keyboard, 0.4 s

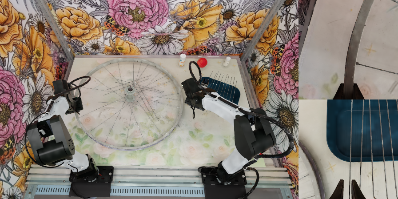R 249 836 480, 27 84 47, 88 -2 -48, 13. L -396 850 449, -16 92 35, 96 5 28, 13. Camera 928, 0 86 51, 100 1 0

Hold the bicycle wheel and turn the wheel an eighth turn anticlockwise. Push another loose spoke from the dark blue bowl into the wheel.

R> f1 L> d12 r2 s25 q6 j1 x5
